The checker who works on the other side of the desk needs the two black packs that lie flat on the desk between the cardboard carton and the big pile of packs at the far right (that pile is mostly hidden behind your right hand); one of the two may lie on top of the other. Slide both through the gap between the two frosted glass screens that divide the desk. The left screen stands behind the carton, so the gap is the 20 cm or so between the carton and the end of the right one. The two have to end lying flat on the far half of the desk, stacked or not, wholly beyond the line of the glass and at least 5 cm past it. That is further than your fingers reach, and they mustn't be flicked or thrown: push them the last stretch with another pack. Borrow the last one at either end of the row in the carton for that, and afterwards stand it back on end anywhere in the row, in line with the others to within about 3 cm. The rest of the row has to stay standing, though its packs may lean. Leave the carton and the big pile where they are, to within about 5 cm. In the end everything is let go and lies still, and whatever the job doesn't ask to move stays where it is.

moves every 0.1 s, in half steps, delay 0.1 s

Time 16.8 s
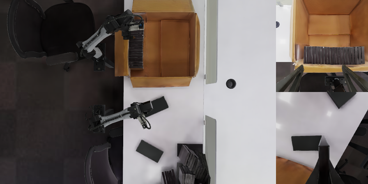C592 R491960211516595473407506463015 L478922345548588499498500400093

R540490532490548502490
R540490526490546502490
R540490522488544502490
R540490514488536502490
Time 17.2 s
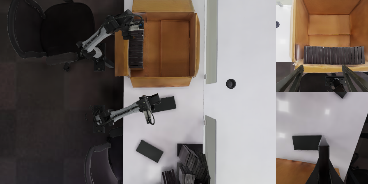C592 R502960220514595472402510485015 L478922345548588499498500400093

R538492508486530502490
R538492494484516502490
R538494484484506502490
R536494470482496502490
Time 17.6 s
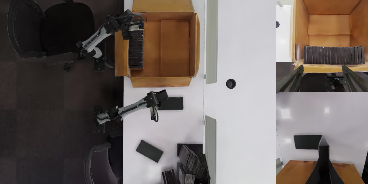C592 R514960225515595472401515499015 L478922345548588499498500400093

R538494462482488500490
R530496458482486502490
R526496456484486502490
R506484458484486502490
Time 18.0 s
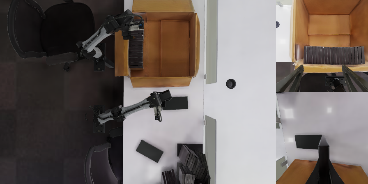C592 R520960225519594473402518497015 L478922345548588499498500400093

R486474460484486504490
R468458434484480508490
R458438406486474510490
R472438356490464514490
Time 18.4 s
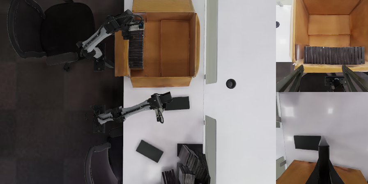C592 R521960222519594472402518492015 L478922345548588499498500400093

R490446328494454516490
R496466316496444518490
R492482320498436522490
R480484332498428520490
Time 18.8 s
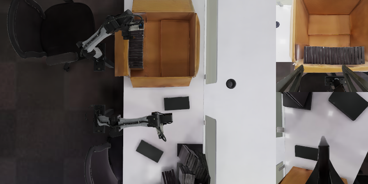C592 R521954192518595475403512479015 L478922345548588499498500400093

R476476340498424516490
R466472344496424510490
R460466346494424506490
R450462350492424502490
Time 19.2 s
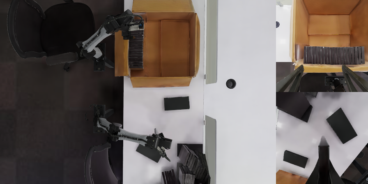C592 R518955163516597482411506455015 L478922345548588499498500400093

R444456354488426500490
R438452360486426496490
R434448366482428494490
R436464380482432494490
